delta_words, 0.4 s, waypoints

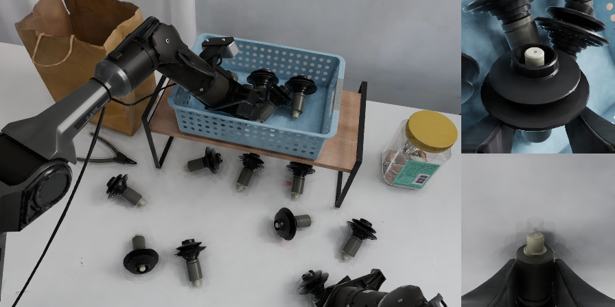R 170 706 166, -25 91 32, -80 0 -60, 26. L 27 543 471, 64 76 7, 65 -50 -57, 37. Camera 729, 0 82 57, 100 0 0

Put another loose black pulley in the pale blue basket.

R right 1 up 19 away 2 tipaway 1 ccw 1 close 26 L left 8 up 28 near 5 tipaway 2 tipright 1 open 1
